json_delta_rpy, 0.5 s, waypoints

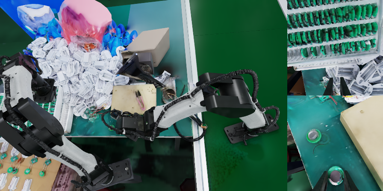R 171 170 16, 45 43 -78, 70 -71 2, 27. L 358 447 138, 10 17 -98, 94 -33 4, 12. Camera -105 58 755, 48 1 -88, -27 -95 -15

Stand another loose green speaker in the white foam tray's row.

{"right": {"position": {"x": -6.5, "y": -20.7, "z": 54.9}, "rotation": {"roll": 1.3, "pitch": -0.4, "yaw": 0.0}, "grip": 0.24}, "left": {"position": {"x": -62.5, "y": -104.9, "z": 42.1}, "rotation": {"roll": 9.5, "pitch": -15.1, "yaw": -55.5}, "grip": 0.18}}
